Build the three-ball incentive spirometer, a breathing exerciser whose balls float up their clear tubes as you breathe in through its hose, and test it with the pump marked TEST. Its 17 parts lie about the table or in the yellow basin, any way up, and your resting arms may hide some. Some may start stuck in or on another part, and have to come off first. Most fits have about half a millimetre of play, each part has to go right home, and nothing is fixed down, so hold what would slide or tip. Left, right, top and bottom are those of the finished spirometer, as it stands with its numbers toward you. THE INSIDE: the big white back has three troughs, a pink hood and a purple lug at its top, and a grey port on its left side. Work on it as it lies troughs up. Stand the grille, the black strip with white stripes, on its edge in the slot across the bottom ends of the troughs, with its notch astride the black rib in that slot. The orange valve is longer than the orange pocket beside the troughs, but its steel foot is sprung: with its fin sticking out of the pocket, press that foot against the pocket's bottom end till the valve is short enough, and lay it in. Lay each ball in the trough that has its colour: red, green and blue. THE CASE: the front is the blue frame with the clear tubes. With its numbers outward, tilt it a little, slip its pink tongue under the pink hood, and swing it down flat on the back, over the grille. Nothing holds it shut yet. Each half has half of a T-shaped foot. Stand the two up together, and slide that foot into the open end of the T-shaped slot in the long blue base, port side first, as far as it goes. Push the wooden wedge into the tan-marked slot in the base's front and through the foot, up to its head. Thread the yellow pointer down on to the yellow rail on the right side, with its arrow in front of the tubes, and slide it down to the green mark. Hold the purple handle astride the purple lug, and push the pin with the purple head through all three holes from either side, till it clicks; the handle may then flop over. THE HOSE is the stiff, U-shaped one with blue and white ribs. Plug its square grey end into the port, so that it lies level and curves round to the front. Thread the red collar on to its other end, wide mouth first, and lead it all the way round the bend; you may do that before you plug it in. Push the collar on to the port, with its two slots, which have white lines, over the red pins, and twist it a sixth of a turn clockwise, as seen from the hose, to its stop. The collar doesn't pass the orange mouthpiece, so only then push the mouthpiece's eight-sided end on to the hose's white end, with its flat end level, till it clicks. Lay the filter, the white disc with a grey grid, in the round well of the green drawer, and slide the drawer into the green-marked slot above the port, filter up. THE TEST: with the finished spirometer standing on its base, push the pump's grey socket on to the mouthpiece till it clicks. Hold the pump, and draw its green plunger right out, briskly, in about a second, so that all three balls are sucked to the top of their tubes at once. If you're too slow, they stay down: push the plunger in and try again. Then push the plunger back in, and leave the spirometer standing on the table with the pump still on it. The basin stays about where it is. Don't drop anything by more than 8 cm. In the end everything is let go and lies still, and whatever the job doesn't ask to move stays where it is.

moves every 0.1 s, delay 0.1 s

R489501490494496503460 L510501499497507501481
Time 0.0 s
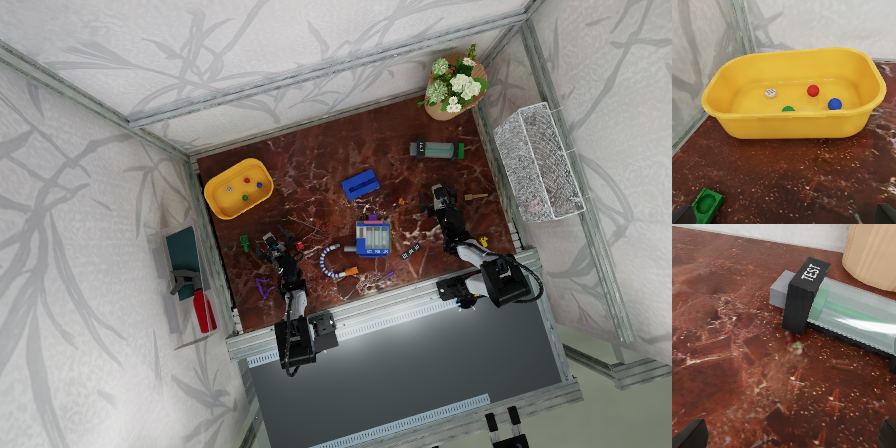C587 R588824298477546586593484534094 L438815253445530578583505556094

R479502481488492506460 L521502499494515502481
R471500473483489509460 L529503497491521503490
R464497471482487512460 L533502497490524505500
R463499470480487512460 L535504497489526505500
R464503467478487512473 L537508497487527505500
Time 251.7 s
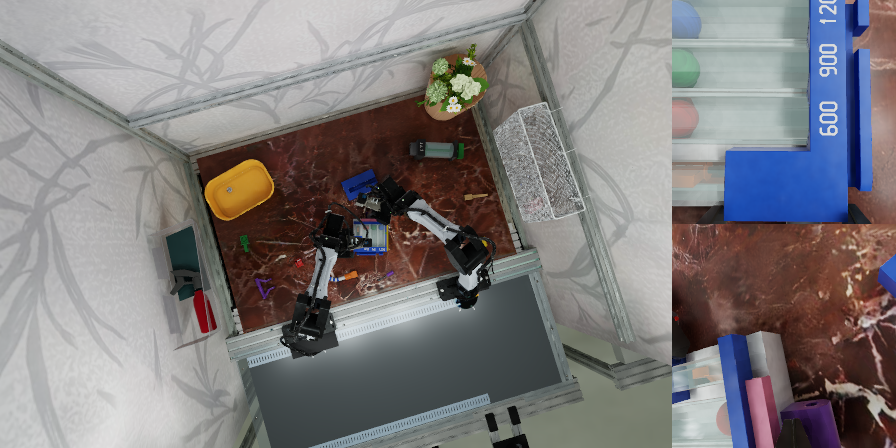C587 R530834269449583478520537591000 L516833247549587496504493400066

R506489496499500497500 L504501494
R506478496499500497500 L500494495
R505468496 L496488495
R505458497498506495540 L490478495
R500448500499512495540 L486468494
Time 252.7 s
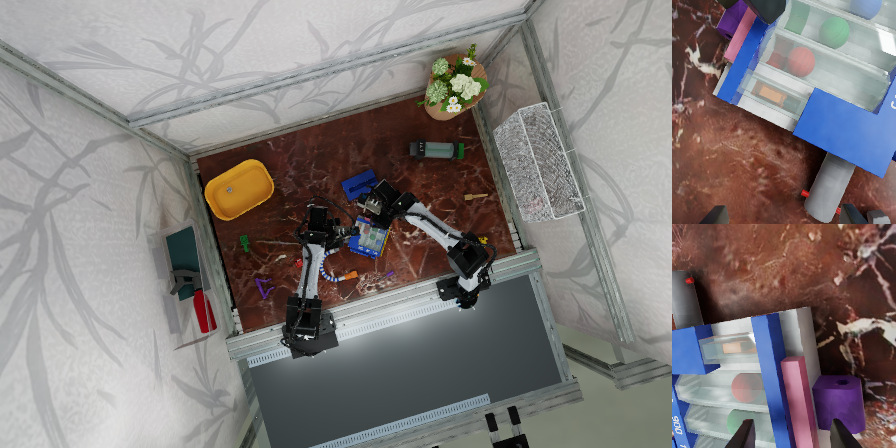C587 R535830265468592477547537580041 L505826259552585511516503401058

R488453520508520502500 L505495511496498478500
R488454520508520502500 L505494515497497476500
R486453520509517504500 L506490512497498478500
R485455520509518504500 L503489517498496477500
R486458520508520502500 L503488520498496475500
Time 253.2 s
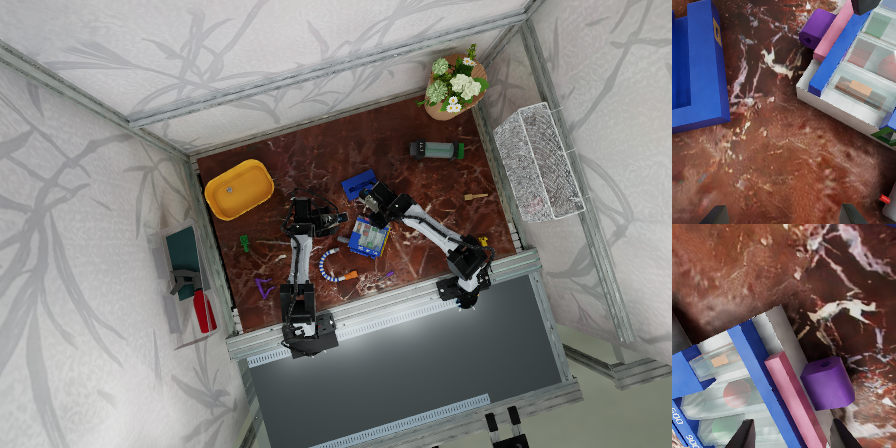C587 R535828267476596483568529568041 L500828271565573520525504403058

R486460519508517504500 L506488515497497478500
R485464519507518503500 L503490518497496477500
R487471519506519501500 L503489521498495475500
R487472518506516502500 L504489516498497477500
R487477518506518501500 L501490520499496476500
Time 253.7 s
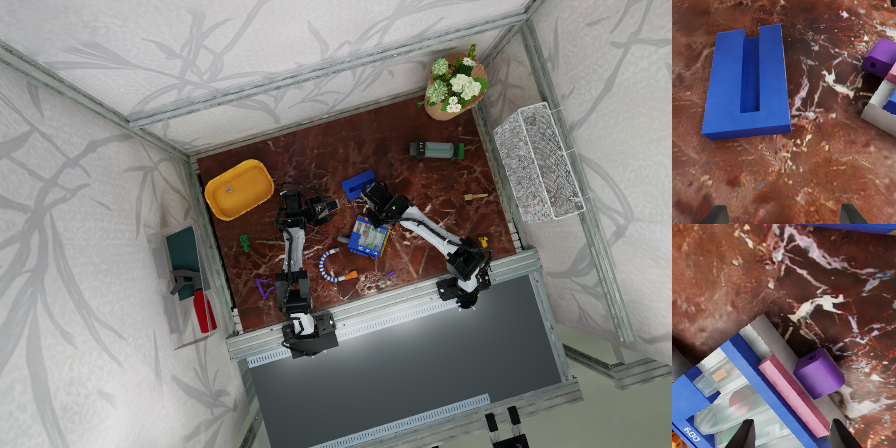C587 R534825269483598489582520553041 L497829283575558531536503407058

R488479517506519500500 L501488522499496476500
R487478517506517502500 L503488519499498478500
R487481518506518501500 L505488509498501483500
R488484518505521499500 L509487499497503488500
R487489519505524498500 L510488493496505491500
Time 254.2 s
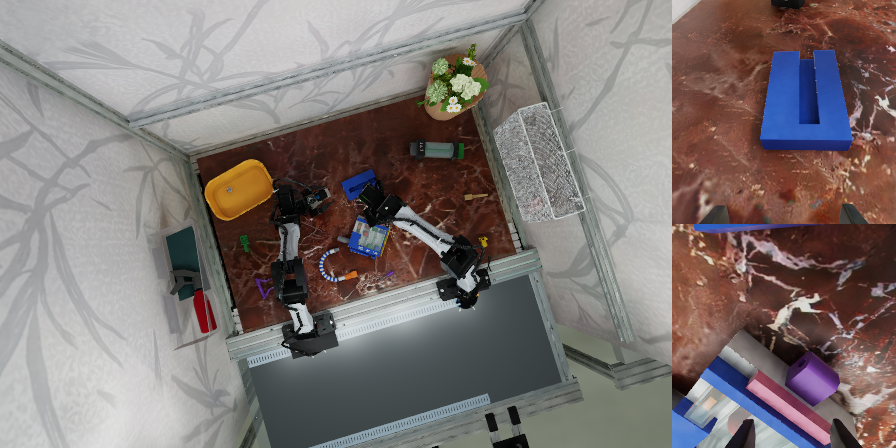C587 R534828270492599491593510536041 L494830293580543541545501411058

R487492518505524498500 L510491491495505492500
R489487516505519500500 L510493489495505493500
R489485516506515502500 L510494488495505493500
R488484516507512504500 L509496489495505494500
R488487516506511504500 L507497490495504495500
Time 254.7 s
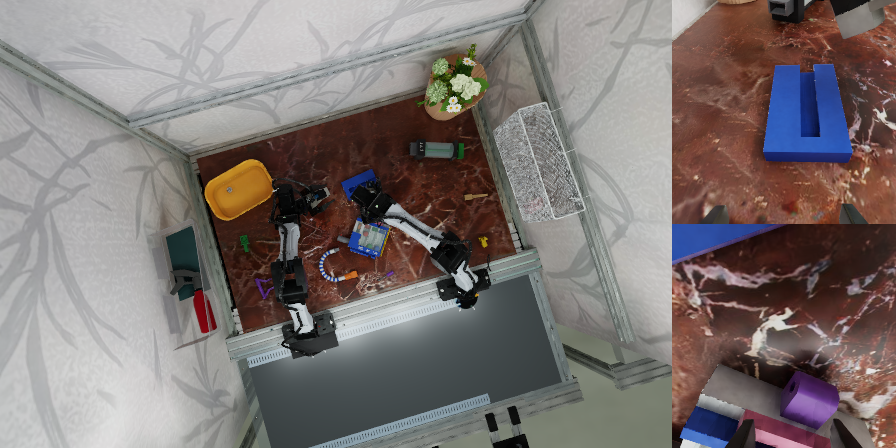C587 R534833271502600491599499516041 L495827293583539540544499410058

R488490516506510503500 L505499492495503497500
R488493517506509503500 L504501494496501499500
R489496517506509503500 L502502496
R490498517506508503500 L501502498
R490499517506506503500
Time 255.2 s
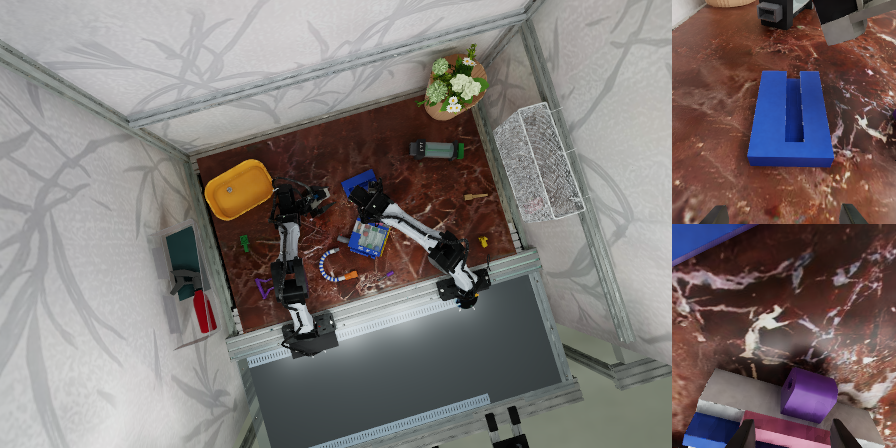C587 R535833271505599490600496506041 L496827291585538537542493409058

R490498517507505504500
R490499518507503504500
R490499518507503504500
R489499518507502504500
R490499518507502504500
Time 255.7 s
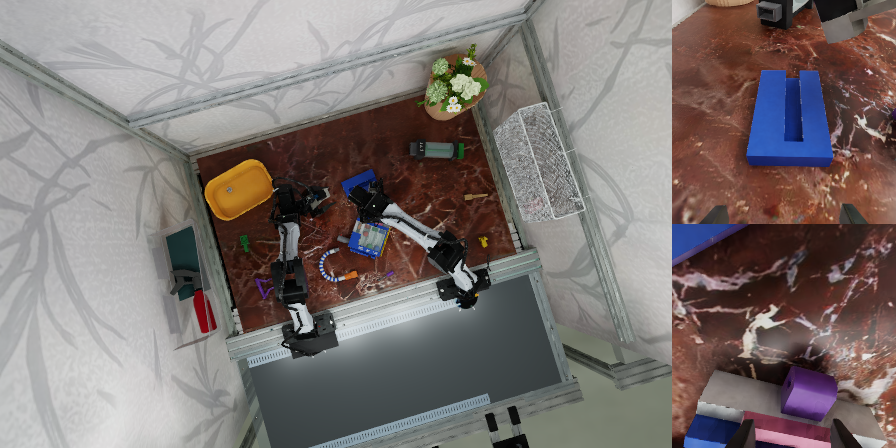C587 R535833271505599490600495504041 L496827291585538536542493409058

R490499518507502505500
R490499518507502505500 L499499501
R490499518507502505500 L499498502
R490499518507502505500 L499498502
R490499518507502505500 L499497501
